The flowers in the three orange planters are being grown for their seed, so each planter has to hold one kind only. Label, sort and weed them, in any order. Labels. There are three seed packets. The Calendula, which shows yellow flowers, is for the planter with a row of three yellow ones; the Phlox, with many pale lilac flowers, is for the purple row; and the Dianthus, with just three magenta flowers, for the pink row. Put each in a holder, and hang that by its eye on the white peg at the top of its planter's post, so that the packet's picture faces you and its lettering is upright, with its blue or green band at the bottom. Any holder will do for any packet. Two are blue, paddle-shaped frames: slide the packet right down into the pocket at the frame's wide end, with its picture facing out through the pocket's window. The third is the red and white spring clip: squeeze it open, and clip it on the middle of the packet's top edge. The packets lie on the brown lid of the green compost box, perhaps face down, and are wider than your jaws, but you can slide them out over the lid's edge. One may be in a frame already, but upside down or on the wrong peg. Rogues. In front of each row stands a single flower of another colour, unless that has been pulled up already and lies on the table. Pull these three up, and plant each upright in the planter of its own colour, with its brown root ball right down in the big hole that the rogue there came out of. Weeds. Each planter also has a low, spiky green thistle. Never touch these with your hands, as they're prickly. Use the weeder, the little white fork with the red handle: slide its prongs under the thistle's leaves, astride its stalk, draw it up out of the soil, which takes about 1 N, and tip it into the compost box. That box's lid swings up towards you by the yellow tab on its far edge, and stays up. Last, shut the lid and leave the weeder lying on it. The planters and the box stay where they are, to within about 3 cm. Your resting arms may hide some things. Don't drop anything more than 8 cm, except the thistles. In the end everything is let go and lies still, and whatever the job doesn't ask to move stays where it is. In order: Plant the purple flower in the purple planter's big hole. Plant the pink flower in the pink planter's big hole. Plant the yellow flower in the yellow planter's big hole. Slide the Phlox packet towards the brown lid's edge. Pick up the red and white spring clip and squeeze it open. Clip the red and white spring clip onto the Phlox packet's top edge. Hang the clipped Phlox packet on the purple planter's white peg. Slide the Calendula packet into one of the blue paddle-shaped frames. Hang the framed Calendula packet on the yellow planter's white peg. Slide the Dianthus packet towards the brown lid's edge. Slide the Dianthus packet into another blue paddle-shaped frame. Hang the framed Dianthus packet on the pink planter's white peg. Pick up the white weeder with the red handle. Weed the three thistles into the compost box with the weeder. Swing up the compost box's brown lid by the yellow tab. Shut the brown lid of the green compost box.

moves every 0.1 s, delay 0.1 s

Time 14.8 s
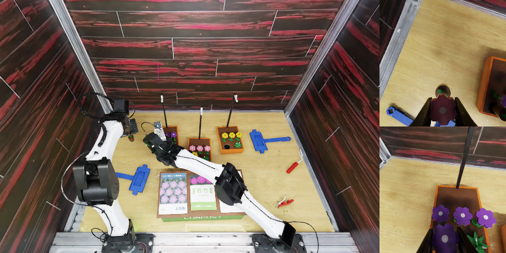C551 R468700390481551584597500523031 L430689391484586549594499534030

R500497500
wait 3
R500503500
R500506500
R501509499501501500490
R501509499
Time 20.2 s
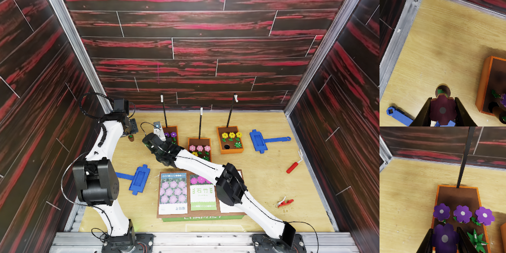C551 R467699389481551584597500522031 L430689391484586549594499534030

R501501503
hold
hold
hold
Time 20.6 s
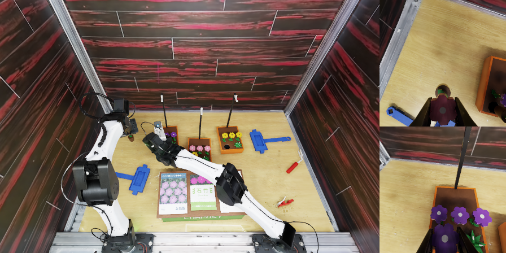C551 R468699390482550585598500521031 L430689391484586549594499534030

R499501501
R499502500
R499503500
R500503500
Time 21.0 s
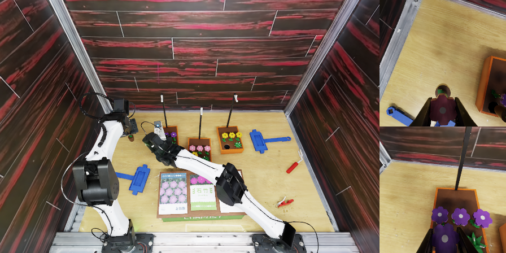C551 R468698390481549585598501521031 L430689391484586549594499534030

R500504499
R500504499
R500503499
R500502499
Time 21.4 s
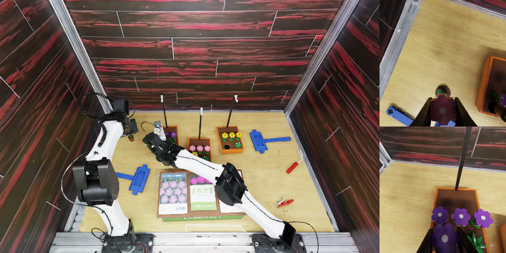C551 R468699390482549585598500521031 L430689391484586549594499534030

hold
hold
R500503499
R500506499
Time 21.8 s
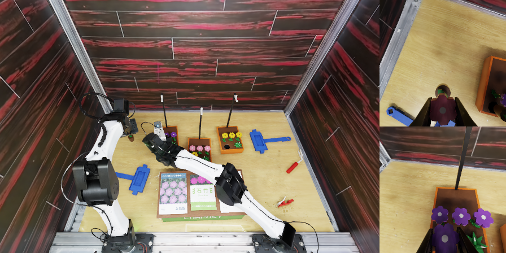C551 R468699390482549585598500521031 L430689391484586549594499534030

R500508499
R499503500
R499503500
R499506499
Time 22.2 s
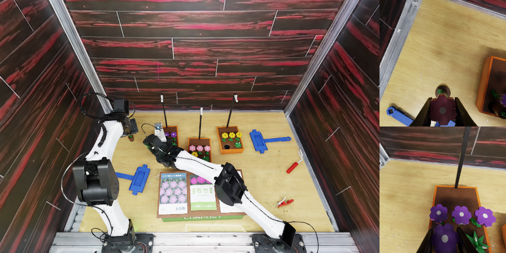C551 R468701390482549586598500520031 L430689391484586549594499534030

R499509498
R500509497
R500512498497498499490
R500500500500500500490
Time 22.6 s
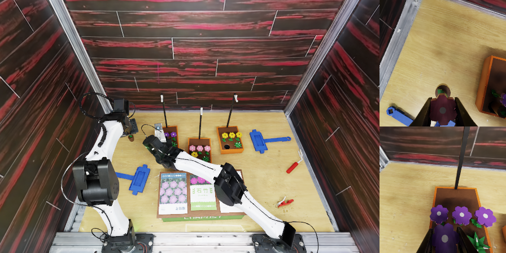C551 R468701390483546587598501519031 L430689391484586549594499534030

hold
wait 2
R500495498497498499490
R500490497495497498490
R500490497495497498490
